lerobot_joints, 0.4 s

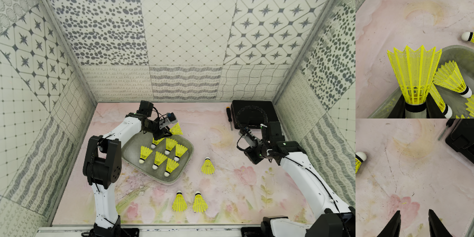R joints 3 70 57 -46 -6 -30, 305 -271 148, 47 12 -87, 53 -83 18, 37. L joints -15 116 89 -35 37 51, 442 89 103, 21 -68 -70, -96 -28 -2, 26. Camera -104 49 878, 64 0 -77, -1 -100 0
{"right_j1.pos": 3.4, "right_j2.pos": 70.5, "right_j3.pos": 56.7, "right_j4.pos": -46.2, "right_j5.pos": -5.6, "right_j6.pos": -29.9, "right_grip.pos": 40, "left_j1.pos": -14.6, "left_j2.pos": 115.6, "left_j3.pos": 89.0, "left_j4.pos": -34.5, "left_j5.pos": 37.1, "left_j6.pos": 50.7, "left_grip.pos": 28}

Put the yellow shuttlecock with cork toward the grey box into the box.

{"right_j1.pos": -6.8, "right_j2.pos": 70.0, "right_j3.pos": 56.5, "right_j4.pos": -48.8, "right_j5.pos": -12.0, "right_j6.pos": -40.3, "right_grip.pos": 40, "left_j1.pos": -7.2, "left_j2.pos": 105.4, "left_j3.pos": 76.0, "left_j4.pos": -30.2, "left_j5.pos": 33.9, "left_j6.pos": 43.2, "left_grip.pos": 16}
